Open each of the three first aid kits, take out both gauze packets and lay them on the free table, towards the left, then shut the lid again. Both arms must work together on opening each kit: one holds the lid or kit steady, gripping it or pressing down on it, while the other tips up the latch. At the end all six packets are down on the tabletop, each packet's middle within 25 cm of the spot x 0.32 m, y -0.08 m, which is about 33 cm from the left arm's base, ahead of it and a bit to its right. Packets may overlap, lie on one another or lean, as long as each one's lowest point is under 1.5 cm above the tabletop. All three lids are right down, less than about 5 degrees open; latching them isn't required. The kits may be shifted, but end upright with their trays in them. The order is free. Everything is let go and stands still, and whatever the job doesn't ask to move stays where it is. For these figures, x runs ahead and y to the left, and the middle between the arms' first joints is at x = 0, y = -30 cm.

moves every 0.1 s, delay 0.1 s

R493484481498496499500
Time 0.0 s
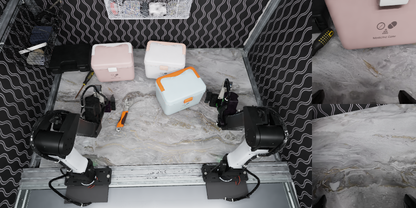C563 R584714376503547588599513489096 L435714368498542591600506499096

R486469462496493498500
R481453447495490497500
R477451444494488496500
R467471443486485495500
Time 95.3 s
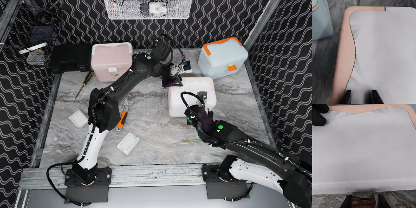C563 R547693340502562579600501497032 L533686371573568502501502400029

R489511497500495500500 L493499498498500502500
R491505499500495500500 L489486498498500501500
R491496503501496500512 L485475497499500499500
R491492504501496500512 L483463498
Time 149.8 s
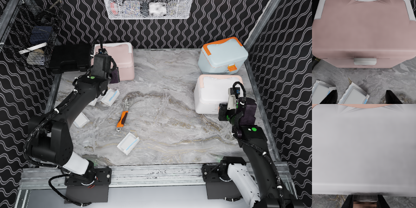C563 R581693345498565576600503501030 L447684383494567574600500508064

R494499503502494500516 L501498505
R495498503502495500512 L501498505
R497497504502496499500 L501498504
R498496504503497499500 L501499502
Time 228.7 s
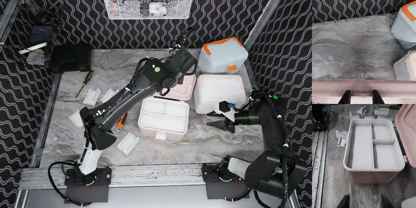C563 R555676317415551513516500599038 L518655364511568572599502483031

hold
hold
L500499489507501499500
L499498478514502498500
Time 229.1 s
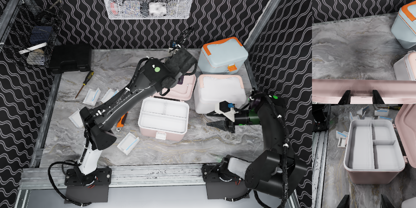C563 R555676317415550513516500599038 L518655365511568573599502484031

L498495467521503496500
L498495461522503496500
L498498464524503496500
L498501467524502496500
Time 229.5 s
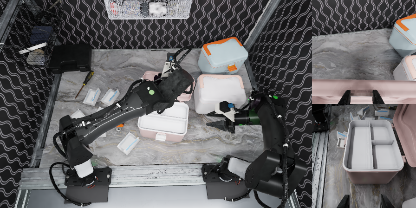C563 R554676317415550513515501599038 L515653355513548587599502485031

L497506462515502498500
L496510458505502499500
L494518454496502502500
L492524448490503503500
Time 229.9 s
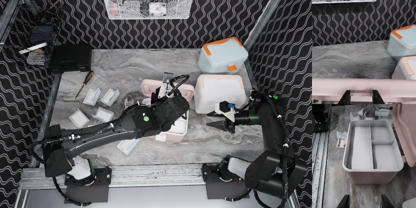C563 R554676317415550513515501599038 L514654343513532594599502486031

L491535445486503503500
L488543445484503504500
L487551451483502504500
L487555456482502504500
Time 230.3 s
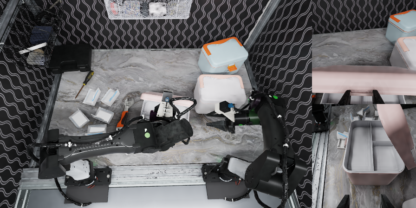C563 R554676317415550513515501599038 L512662327514540591599503484031

L488556465483501503500
L490556471483501502500
L493553478485500502500
L495549483486500502500
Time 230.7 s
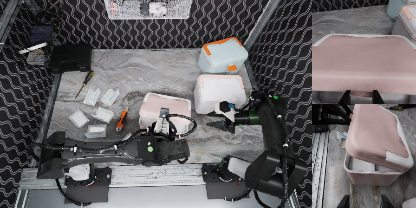C563 R554676317415550513515501599038 L510678316514553584598503482031

L497540488490500501500
L499532492493501500500
L499522495496501500500
L500516496497501501500
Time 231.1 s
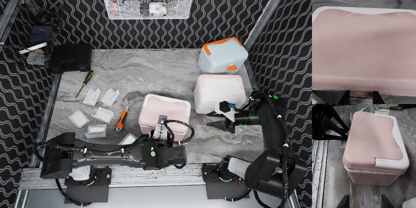C563 R554676317415550513515501599038 L509690313513559579598502483031

L500510497
L500507498
L499505499
L499503499
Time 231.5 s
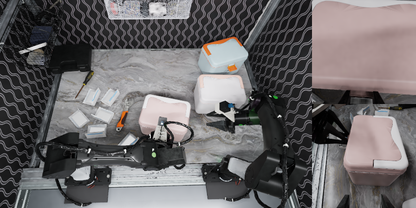C563 R554676317415550513515501599038 L509694312513560579598502483031

L499502498499501500516
L500501498499501500516
L500500499499501500510
hold
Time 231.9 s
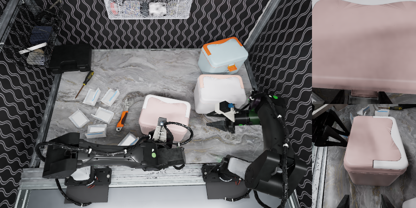C563 R554676317415550513515501599038 L508694312512561579598503483046

hold
L501499498
L501499498
L501499499
L500489493
L499480486500501498500
L499468480500501497500
L499457477500500495500
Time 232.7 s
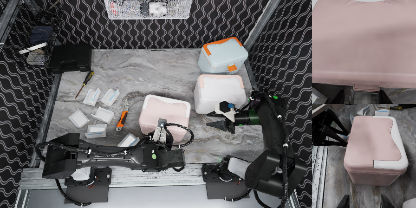C563 R554676317414550513515501599038 L508694310512562578598505481046

L496450479500498494500
L491449480500497495500
L488455484500497497500
L486462487500497499500
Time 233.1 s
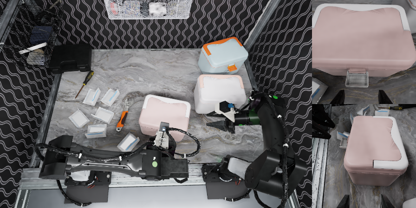C563 R554676317414550513515501599038 L510683302515562577598501480046

L487470492500497499500
L489475495
L491482498
L494486499
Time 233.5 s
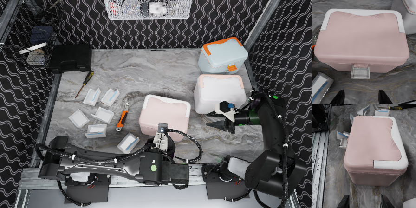C563 R554676317414550513515501599038 L508676298513563576598502481046

L496488500
L498487500501499497500
L499487500501500497500
L500487500501500496500
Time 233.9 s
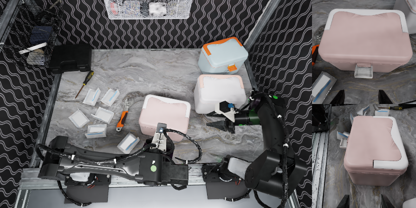C563 R554676317414550513515501599038 L506676298512564576598504482046

L500488500501500496500
L500488500501500496500
L500488500501500496500
L500488500501500496500
L500488500501500496500
L500488500501500496500
L500489501501499497500
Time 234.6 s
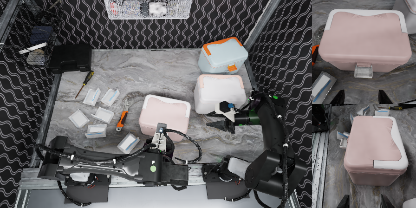C563 R554676317414550513515501599038 L507675298513563576598503482046

L499493501
L499498501
hold
hold
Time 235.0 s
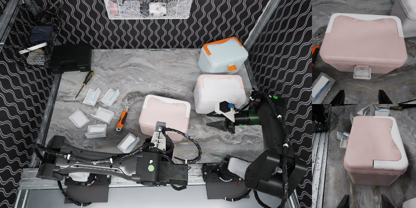C563 R554676317414550513515501599038 L507673298514562577598500482046

hold
hold
hold
hold
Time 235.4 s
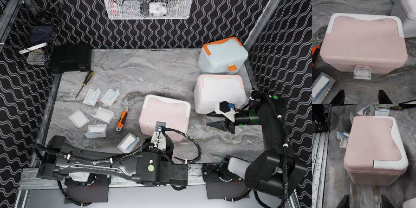C563 R554676317414550513515501599038 L507673298514562577598500482046

hold
hold
hold
hold
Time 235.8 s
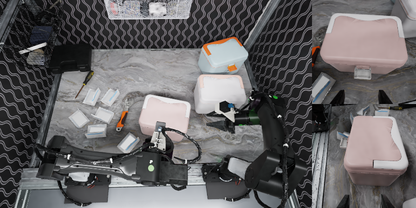C563 R554676317414550513515501599038 L506673298514562577598500482046

hold
hold
hold
hold
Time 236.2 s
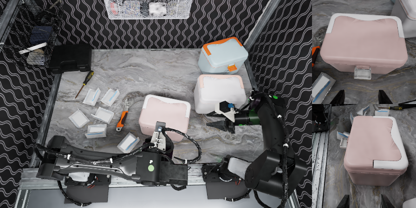C563 R554676317414550513515501599038 L506673298514562577598500482046

done
